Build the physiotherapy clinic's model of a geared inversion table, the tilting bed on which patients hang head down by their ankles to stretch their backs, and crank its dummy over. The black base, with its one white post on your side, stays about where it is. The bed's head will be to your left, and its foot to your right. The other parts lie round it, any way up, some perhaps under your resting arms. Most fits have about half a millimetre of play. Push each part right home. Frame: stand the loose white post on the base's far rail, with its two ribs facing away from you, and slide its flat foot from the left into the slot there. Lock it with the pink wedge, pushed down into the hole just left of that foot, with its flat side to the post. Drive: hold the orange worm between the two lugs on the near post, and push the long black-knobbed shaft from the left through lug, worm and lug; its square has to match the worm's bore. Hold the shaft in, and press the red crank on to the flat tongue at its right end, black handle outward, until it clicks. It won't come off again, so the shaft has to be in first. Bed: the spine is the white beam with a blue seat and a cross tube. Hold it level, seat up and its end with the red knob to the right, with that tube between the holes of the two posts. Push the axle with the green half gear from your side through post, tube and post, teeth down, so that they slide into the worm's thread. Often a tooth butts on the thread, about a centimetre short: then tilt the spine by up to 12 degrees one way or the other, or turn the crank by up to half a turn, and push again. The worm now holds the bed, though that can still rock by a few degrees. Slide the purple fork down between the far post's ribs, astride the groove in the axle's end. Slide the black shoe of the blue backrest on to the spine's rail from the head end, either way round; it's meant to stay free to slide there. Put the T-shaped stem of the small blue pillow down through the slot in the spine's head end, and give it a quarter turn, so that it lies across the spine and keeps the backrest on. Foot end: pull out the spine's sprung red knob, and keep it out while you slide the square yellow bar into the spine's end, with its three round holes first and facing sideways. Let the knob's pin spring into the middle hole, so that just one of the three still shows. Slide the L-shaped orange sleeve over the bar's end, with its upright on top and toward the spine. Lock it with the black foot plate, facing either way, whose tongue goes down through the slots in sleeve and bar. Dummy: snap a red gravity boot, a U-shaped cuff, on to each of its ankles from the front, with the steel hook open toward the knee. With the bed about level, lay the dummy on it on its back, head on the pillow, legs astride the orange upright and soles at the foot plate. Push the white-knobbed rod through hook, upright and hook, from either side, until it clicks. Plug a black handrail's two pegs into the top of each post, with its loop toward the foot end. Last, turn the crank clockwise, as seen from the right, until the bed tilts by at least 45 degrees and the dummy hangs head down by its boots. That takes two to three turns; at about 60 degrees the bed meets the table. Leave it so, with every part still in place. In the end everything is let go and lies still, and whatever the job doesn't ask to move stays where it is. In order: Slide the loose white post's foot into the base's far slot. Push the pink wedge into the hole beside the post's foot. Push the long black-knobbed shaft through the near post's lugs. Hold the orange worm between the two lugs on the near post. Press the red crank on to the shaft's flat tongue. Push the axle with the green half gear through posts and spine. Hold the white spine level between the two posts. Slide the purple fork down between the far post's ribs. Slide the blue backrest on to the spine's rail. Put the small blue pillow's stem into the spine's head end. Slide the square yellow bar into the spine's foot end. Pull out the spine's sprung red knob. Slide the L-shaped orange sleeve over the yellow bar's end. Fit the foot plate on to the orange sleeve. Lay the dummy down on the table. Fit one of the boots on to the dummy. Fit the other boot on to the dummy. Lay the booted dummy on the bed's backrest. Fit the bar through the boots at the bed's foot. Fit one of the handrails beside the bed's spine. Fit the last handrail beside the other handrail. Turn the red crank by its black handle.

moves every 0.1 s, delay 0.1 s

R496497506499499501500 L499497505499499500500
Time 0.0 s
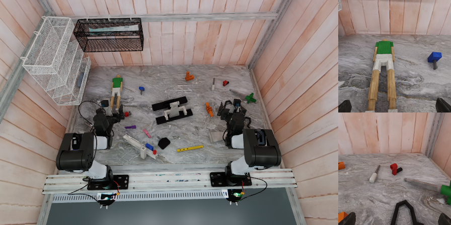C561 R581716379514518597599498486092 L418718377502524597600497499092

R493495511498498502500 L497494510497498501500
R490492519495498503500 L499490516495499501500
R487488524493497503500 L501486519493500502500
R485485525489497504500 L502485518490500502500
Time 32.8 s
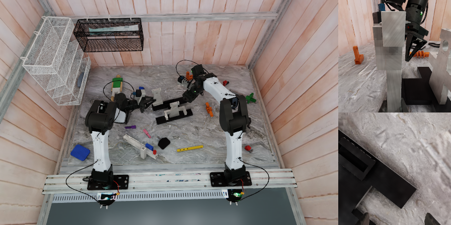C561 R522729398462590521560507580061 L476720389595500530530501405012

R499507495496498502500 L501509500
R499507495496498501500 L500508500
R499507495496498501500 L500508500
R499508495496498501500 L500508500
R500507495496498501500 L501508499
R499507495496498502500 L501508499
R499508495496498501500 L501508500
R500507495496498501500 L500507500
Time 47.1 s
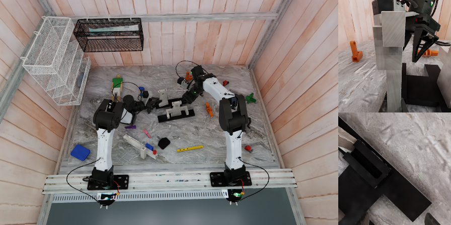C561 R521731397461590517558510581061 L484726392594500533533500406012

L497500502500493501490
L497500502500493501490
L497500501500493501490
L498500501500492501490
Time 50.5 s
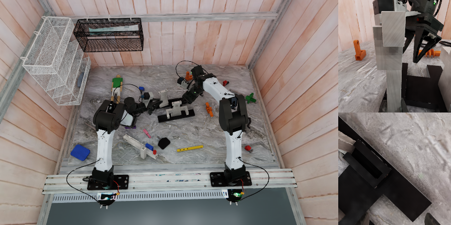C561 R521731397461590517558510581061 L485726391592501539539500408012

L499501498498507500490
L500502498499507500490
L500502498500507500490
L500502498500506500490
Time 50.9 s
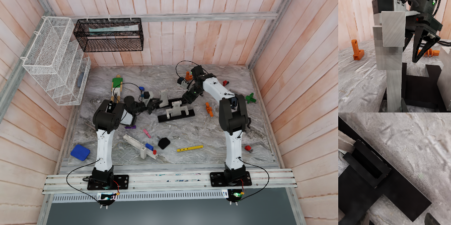C561 R521731397461590517558510581061 L485726391593502536536499407012

L500502498500506500490
L501502498500506500490
L501502498500507500490
L502502498500506499490
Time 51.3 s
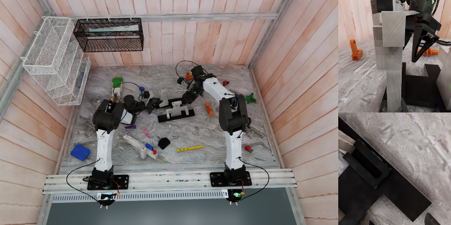C561 R521731397461590517558510581061 L485726391594502534534499406012

L502502498500505499490
L502502497500505499490
L502502497500504499490
L502502497500504499490
L502502497500504499490
L502502497500504499490
L502502497500504499490
L502502497500504499490
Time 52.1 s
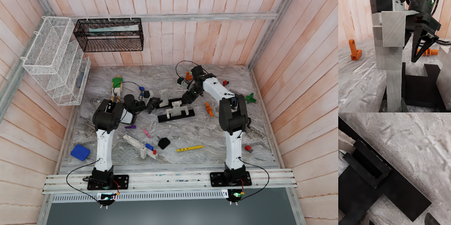C561 R521731397461590517558510581061 L485726391594502533533499406012

L501502497500504499490
L501502497500503499490
L501502497
L501502497
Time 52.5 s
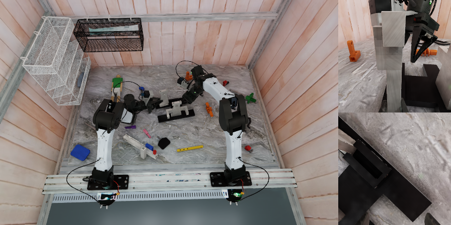C561 R521731397461590517558510581061 L485726392595502532532500405012

L501502497
L501502497
L501502497
L501502497
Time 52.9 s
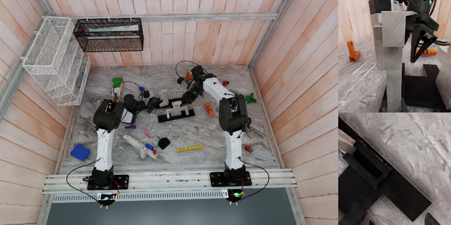C561 R521731397461590517558510581061 L485726392595501531531500405012

L501501497
L501502497
L501501498499503500490
L501501499499504500490
L502501500500505501490
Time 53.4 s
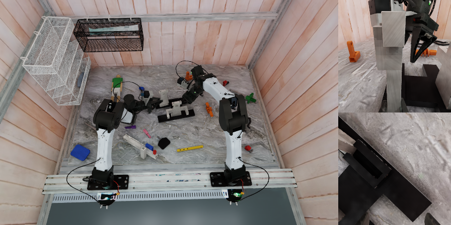C561 R521731397461590517558510581061 L485726392595501531531500405012

L502500501499505501490
L502500502499504501490
L502500502500504501490
L505500502500504501490
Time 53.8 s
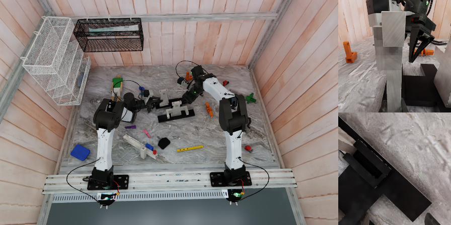C561 R521731397461590517558510581061 L486726392596501526526499404012

L508500502500504500490
L510500502500503500490
L512500503
L515500503
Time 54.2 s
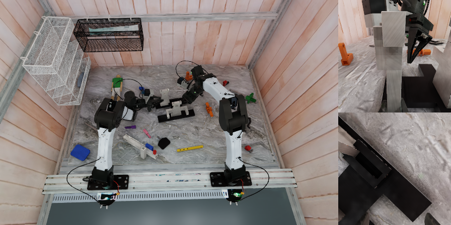C561 R521731397461590517558510581061 L487726393598501522522500402012

L517500504
L518499504
L519499504
L515500503
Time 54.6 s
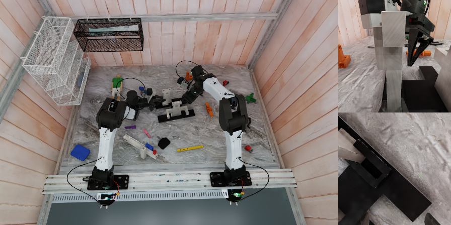C561 R521731397461590517558510581061 L490726394598500521521500402012

L511500502
L508500502
L507500501
L507500501
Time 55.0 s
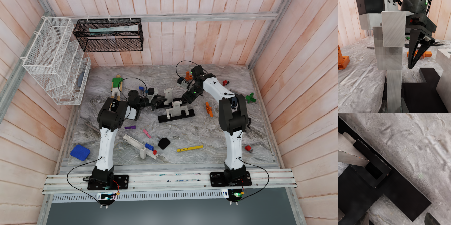C561 R521731397461590517558510581061 L492726394598500521521500402012

L506500501
L507500501
L507500501
L506500501
L506500501
L506500501
L507500501
L506500501
L506500501
L505500501
L505500501
L505500501
L505500501
L505500501
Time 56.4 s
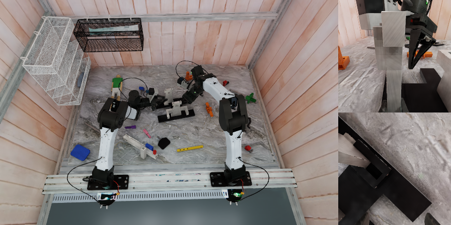C561 R521731397461590517558510581061 L493726394598501521521500402012

L503500501
hold
hold
hold
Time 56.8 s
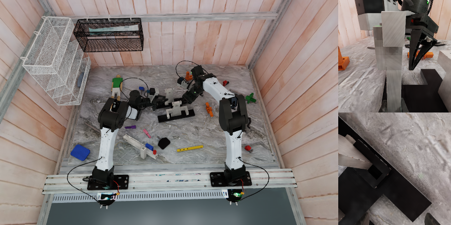C561 R521731397461590517558510581061 L494726394598501522522500402012

L505500501
L509500502
L512500503
L514500503
L513500503
L513500503
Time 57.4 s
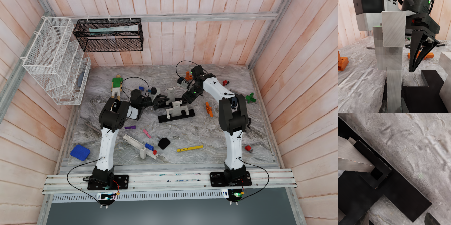C561 R521731397461590517558510581061 L495726395598501521521500402012

L511500504
L510500504
L508500504
L507500504
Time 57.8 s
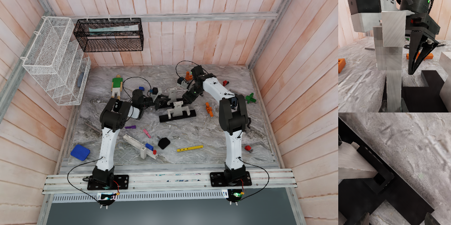C561 R521731397461590517558510581061 L497726395598501520520500402012

L506500504
L506500504
L506500504
L505500504
L504500504
L503500504
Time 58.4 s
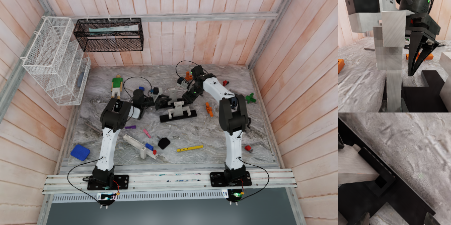C561 R521731397461590517558510581061 L498726394598501520520500402012

L502500504
L501500504
L500500504
L499500504
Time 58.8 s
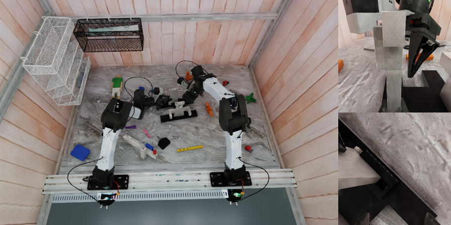C561 R521731397461590517558510581061 L499726394598501520520500402012

L499500504
L498500504
L498500504
L498500504
L499500503
L499500503
L499500503
R509497513505498499500 L499500501500500500490
R518494526510496497500 L500500499
R528495535516490494500
R537499540519486491500
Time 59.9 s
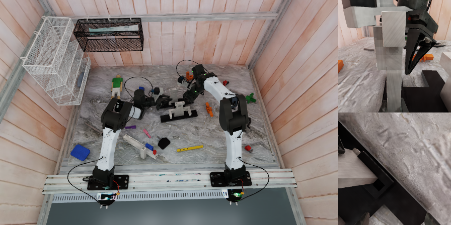C561 R522730398460590519556508582061 L500726394598501520520500402012

R548499532520480487500
R553495525522475484500
R545490494515468488500
R535487465508464492500
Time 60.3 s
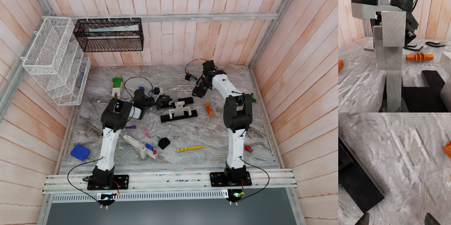C561 R538728409465589530541486590061 L500726394598501520520500402012

R509490449496462500500
R487491447488462508500
R475499464485467513500
R473511477482472515500
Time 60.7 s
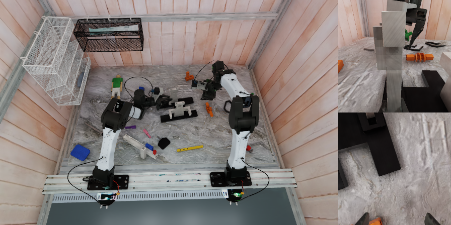C561 R543725400459589517510485598061 L500726394598501520520500402012

R477525485482478514500
R481529486482482512500
R485524487485486511500
R488516491489489510500
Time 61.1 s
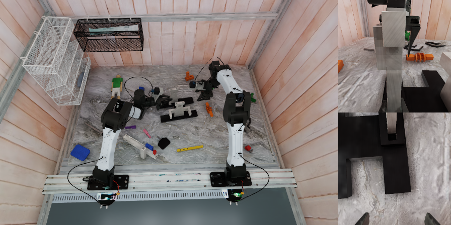C561 R537732401447585497490497599061 L500726394598501520520500402012

R491512491491492509500
R492512490491493508500
R492510490493495505500
R491509491495496503500
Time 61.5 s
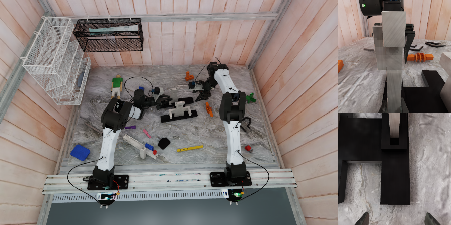C561 R535735402443581490481499598061 L500726394598501520520500402012

R493506490495498502500
R495505491496499502500
R495504491496499502500
R495504491496499502500
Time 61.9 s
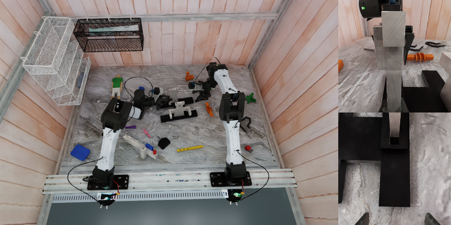C561 R535736402442581489480499598061 L500726394598501520520500402012

R495503492496499502500
R495502492496499502500
R495502492496499502500
R495502492496499502500
R495502492496499502500
R495502492496499502500
R496502492496499502500
R496503493496499501500
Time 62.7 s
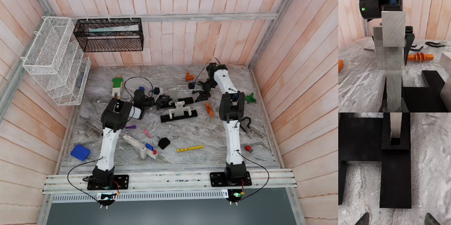C561 R534736401442580489480499598061 L500726394598501520520500402012

R498503494497499500500
R499504496
R499504497
R500504497
